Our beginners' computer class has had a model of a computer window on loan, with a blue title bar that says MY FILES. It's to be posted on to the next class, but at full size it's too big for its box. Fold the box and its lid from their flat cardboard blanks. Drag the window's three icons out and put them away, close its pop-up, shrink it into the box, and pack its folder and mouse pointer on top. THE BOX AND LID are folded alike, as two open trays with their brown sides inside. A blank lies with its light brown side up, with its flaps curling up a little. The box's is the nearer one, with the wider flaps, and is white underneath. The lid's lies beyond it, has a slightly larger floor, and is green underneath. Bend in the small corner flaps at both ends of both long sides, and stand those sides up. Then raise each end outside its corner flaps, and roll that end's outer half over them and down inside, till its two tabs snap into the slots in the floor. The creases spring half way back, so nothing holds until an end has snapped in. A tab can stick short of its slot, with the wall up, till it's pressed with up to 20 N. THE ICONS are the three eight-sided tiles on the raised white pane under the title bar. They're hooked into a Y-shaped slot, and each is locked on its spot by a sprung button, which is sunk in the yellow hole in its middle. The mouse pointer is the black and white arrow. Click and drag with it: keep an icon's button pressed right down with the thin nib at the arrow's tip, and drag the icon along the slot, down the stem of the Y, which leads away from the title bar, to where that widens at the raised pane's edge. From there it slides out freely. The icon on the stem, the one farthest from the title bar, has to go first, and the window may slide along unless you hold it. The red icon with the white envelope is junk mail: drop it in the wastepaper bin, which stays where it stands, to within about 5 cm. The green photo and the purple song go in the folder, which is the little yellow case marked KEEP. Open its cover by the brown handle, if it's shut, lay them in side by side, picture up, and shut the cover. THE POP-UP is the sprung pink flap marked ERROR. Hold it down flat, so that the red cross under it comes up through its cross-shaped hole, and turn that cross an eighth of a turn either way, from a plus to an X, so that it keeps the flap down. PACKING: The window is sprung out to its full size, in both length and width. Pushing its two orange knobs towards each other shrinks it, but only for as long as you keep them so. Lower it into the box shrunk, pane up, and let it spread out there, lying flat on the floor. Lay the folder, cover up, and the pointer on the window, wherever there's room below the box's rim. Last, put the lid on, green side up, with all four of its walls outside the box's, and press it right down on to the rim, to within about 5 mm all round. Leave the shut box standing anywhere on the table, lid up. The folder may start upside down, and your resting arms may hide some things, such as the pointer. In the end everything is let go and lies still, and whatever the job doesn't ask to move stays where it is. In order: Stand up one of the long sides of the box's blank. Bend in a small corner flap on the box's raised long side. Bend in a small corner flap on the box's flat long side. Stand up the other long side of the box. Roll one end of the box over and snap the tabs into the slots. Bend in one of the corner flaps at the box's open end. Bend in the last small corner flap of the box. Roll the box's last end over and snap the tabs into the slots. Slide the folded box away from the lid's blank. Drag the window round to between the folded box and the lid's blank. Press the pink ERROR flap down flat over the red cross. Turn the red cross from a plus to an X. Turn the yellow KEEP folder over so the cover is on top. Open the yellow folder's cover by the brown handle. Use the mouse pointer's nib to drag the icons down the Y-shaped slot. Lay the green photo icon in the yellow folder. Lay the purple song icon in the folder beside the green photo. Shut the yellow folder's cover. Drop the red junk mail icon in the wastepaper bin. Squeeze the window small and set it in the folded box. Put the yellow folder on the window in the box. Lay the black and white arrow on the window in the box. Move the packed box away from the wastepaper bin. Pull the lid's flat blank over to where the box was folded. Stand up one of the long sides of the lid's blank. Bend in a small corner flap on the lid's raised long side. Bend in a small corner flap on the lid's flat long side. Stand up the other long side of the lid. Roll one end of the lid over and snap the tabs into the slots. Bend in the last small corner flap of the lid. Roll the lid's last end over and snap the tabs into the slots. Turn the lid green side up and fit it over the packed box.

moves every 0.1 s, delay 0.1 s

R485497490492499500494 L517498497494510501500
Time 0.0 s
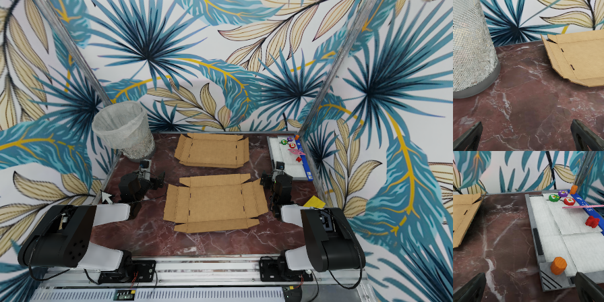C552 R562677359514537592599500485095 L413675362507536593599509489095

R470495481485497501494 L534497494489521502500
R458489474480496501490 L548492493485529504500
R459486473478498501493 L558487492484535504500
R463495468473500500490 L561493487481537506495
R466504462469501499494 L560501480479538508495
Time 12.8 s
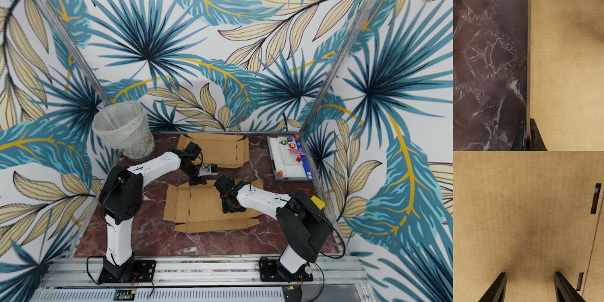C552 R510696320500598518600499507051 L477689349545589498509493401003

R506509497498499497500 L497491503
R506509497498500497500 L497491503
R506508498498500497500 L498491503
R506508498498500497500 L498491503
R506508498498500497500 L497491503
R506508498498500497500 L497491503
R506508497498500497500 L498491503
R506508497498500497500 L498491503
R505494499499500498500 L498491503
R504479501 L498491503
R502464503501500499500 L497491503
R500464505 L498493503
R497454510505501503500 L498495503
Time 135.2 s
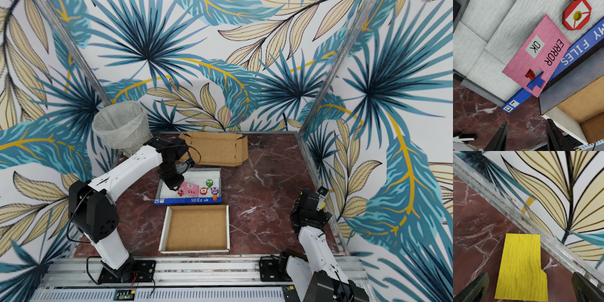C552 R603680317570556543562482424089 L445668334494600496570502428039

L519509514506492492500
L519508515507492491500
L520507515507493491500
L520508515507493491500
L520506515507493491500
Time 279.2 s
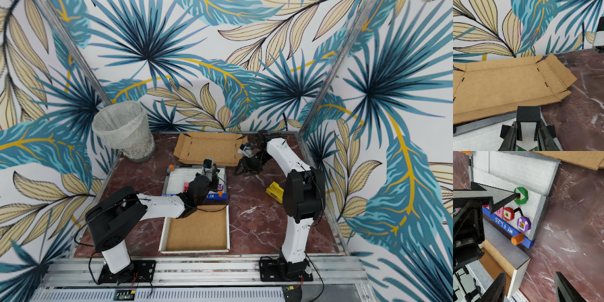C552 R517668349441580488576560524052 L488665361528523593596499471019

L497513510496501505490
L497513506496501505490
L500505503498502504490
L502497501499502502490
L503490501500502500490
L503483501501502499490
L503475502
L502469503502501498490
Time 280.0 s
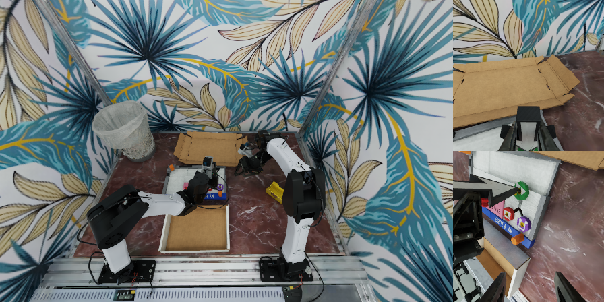C552 R517668349441580488576560524052 L488665363528523593596498472019

L501466502501501500490
L500466501500502501490
L500471501
L500476501
L500484501
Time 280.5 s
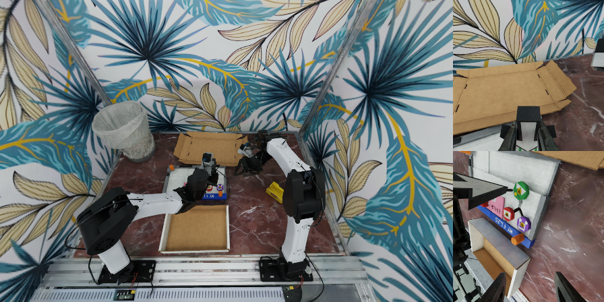C552 R517668349441580488576560524052 L488658363528523593596498472019

L501487501
L501485502
L501484502
L501483502
L501483502
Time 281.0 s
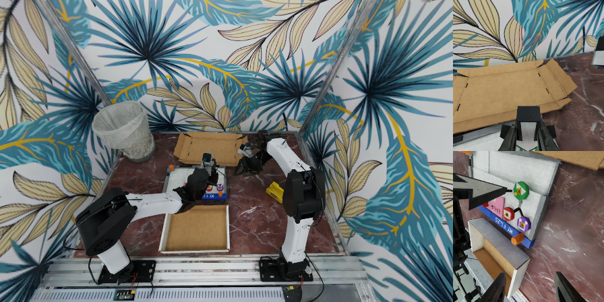C552 R517668349441580488576560524052 L487658363528525593596499472019

L501483502
L501483502
L501483502
L501483502
L502483502
L502486502
L501492501
hold
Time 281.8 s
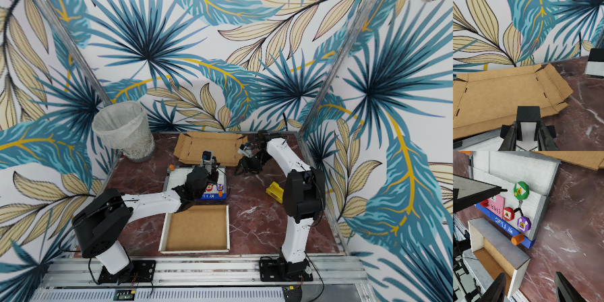C552 R517668349441580488576560524052 L488654363529523593595498470019

hold
hold
hold
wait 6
R486506511 L499500478
R471511522 L499501456499500500490
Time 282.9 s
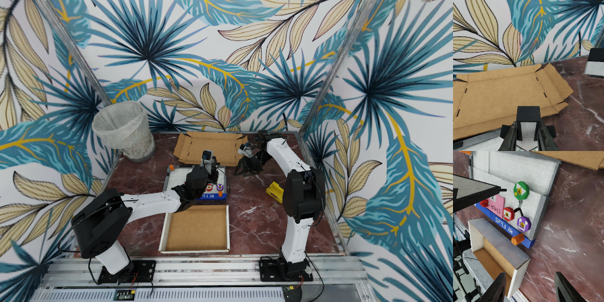C552 R517668349441580488576560524052 L488654363530523593595499470019

R460516531 L497504437
R452518531 L497507430497499501490
R457517524502505493505 L493514447497496502490
R464516517505510486505 L489518465497494502490
R472516510509514477506 L488522482497493502490
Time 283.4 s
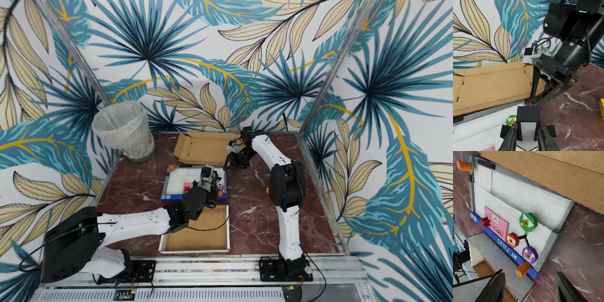C552 R503674359442581488577559525055 L490650340535522591594498465019

R476517509512518471500 L488523490497494503490
R481517510515521467505 L491520492498495502490
R485517510516523465500 L493519492498496501490
R489516511517524464505 L494520491498497501490
R491516515519525464500 L496520491
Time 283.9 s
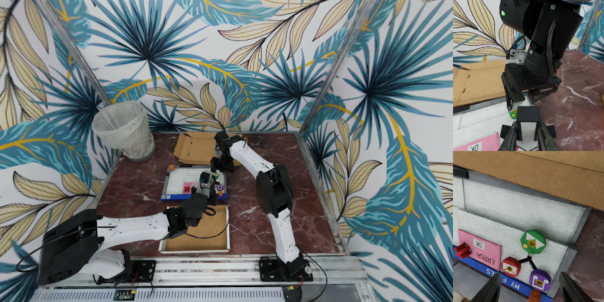C552 R490680358471596503594528518063 L488654337531523592595500468019

R499513514514520473500 L496517493
R510510510509515481500 L496515495
R516503507506511488500 L496514497
R516498509506509492500 L496515497
R511497509505506495500 L496515497
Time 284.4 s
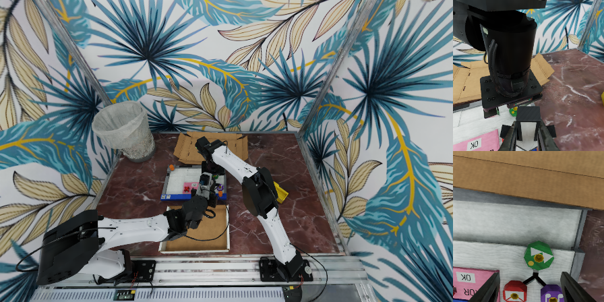C552 R486685359496599516600503507065 L488654336531523592595499468019

R508497508505505496500 L496515497
R507497507505504496500 L496515497
R507497507505504496500 L496516497
R506497507504504497500 L496516497
R506497507504504497500 L496515497
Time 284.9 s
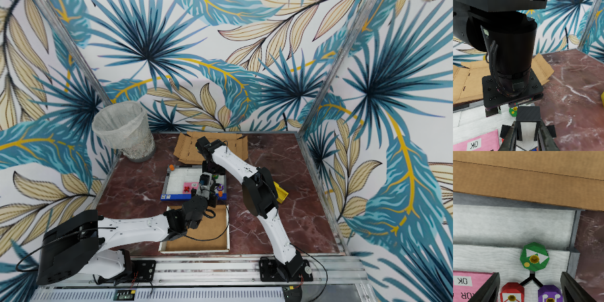C552 R486685359497599516600502505065 L488654336531523592595499468019

R506497506504503497500 L496516497
R506498507504503497500 L496516497
R506498507504503497500 L496516497
R506498506504503497500 L496516497
R506498506504503497500 L496516497498498501490
R506498506504503497500 L497514497
R506498506504503497500 L499510498
R505498506504503497500 L500506498
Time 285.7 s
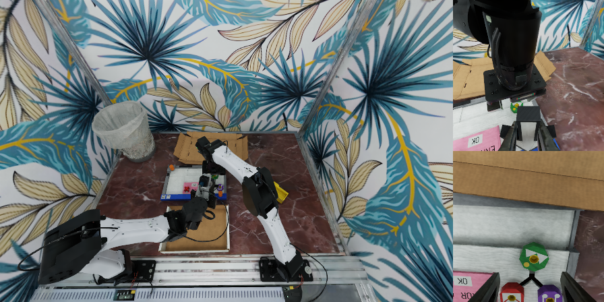C552 R487685359498599517600502505065 L487656335530524592595499470019

R505498506504503497500 L500506499
R503498505503502498500 L500506499
R502498504503502499500 L500506499
R502498503502502499500 L500506499
R501498503 L500506499
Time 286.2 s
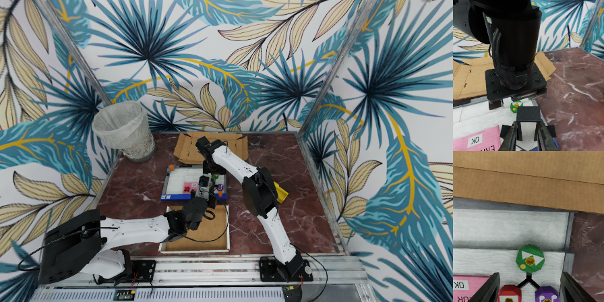C552 R488685360500598518600500503065 L487656335530524592595499470019

R501498503 L500506499
R501498503 L500506499
R501498503 L500506499
R501498503 L499504499
R501499503 L499503499
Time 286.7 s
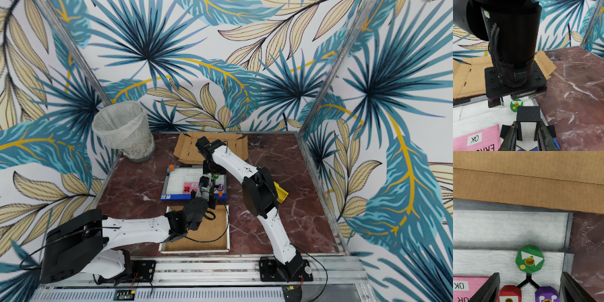C552 R488684360500598519600500503065 L487658335529524592595499470019

hold
hold
hold
hold
R500505500 L500505500
R500510500 L500508500
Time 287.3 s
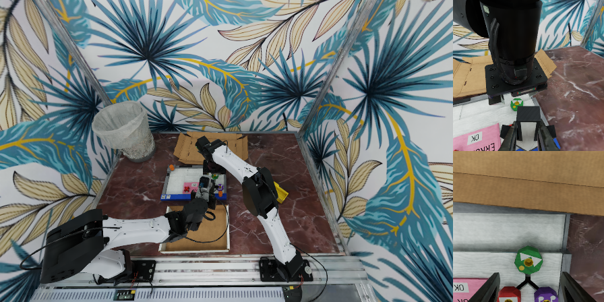C552 R488684361501598520600499502065 L487658335529524592595499470019

R499514501 L500511500
R500517499 L500510500
R501518498 L501506501
R502520498 L501504501
R502519498 L501504501
